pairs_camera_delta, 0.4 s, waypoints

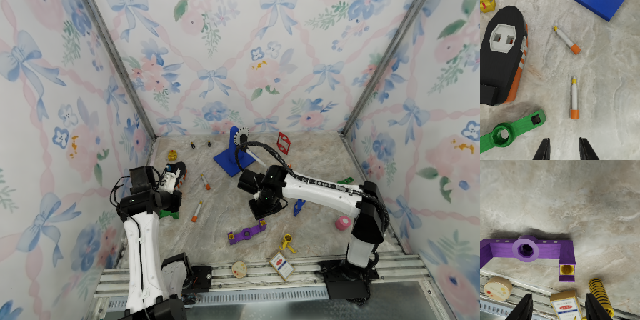R 82 205 755, -6 61 79, 92 -27 28, 43. L -232 133 717, 11 8 99, 98 15 -12, 24. Camera 859, 1 -62 -78

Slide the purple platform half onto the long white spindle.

R: position x=+10 y=+6 z=-5 rotation rx=-1.2 ry=+2.2 rz=-2.1 grip=+1 | L: position x=+0 y=+0 z=+0 rotation rx=-0.1 ry=-0.1 rz=+0.0
